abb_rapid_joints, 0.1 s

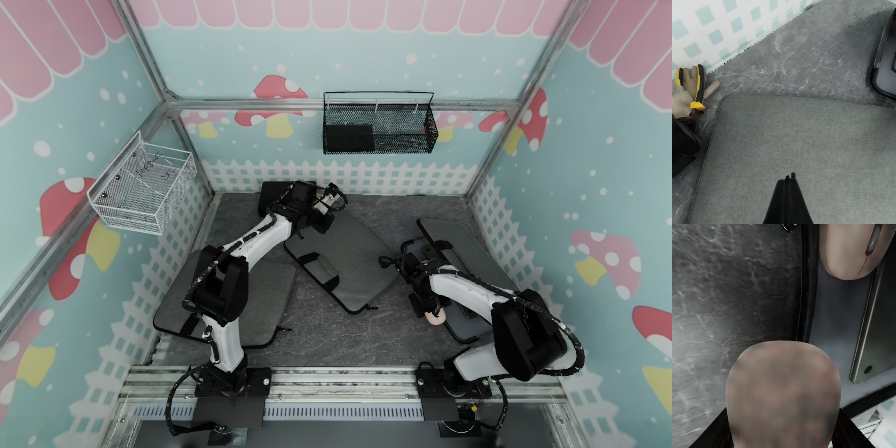R joints 26 83 45 -58 22 11, 203 -277 57, 8 -39 -92, 26 -88 39, 58. L joints -26 108 87 -22 15 13, 458 44 184, 54 -53 -66, -70 -71 0, 0. Camera -141 42 896, 63 -2 -78, 0 -100 2
T_ROB_R: MoveAbsJ [26.2,82.9,45.3,-58.4,22.4,11.1], vmax, fine, tool0;
T_ROB_R: g_MoveTo 57.9;
T_ROB_L: MoveAbsJ [-25.5,107.6,87.1,-22.0,15.0,13.1], vmax, fine, tool0;
T_ROB_L: g_MoveTo 0.0;

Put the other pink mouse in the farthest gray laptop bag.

T_ROB_R: MoveAbsJ [26.5,82.0,46.2,-58.1,24.3,9.3], vmax, fine, tool0;
T_ROB_R: g_MoveTo 53.1;
